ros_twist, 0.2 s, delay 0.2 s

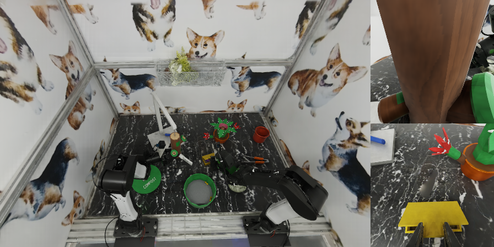R 326 -100 77, 77 22 -60, 28 -96 1, 26. L 337 119 134, 36 -93 -7, -93 -36 0, 50. Camera -129 70 893, 66 -1 -75, -2 -100 -1

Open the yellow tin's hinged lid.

right_twist: {linear: {x: 0.019, y: 0.005, z: 0.023}, angular: {x: -0.11, y: 0.37, z: -0.01}}
right_gripper: {position: 0.023}
left_twist: {linear: {x: 0.000, y: 0.000, z: 0.000}, angular: {x: 0.00, y: 0.00, z: 0.00}}
left_gripper: {position: 0.039}
